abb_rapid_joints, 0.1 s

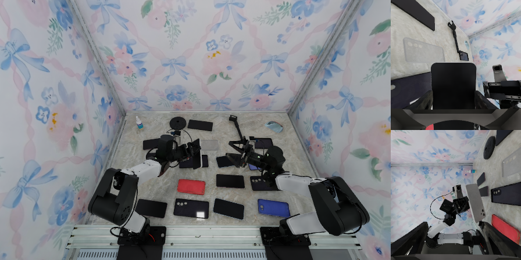R joints 17 84 27 57 -47 90, 312 -78 211, 43 90 -1, -1 0 -100, 92. L joints -19 88 41 18 35 -45, 354 82 141, 48 -77 -41, -19 -55 82, 69. Camera -117 75 885, 63 0 -78, 0 -100 0
T_ROB_R: MoveAbsJ [17.3,83.9,26.9,56.8,-46.9,90.2], vmax, fine, tool0;
T_ROB_R: g_MoveTo 92.2;
T_ROB_L: MoveAbsJ [-19.1,88.4,41.0,17.6,34.6,-44.5], vmax, fine, tool0;
T_ROB_L: g_MoveTo 69.2;

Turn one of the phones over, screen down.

T_ROB_R: MoveAbsJ [17.6,84.0,26.5,58.3,-46.9,90.3], vmax, fine, tool0;
T_ROB_L: MoveAbsJ [-24.1,94.3,40.4,47.8,38.1,-77.5], vmax, fine, tool0;
T_ROB_L: g_MoveTo 28.6;
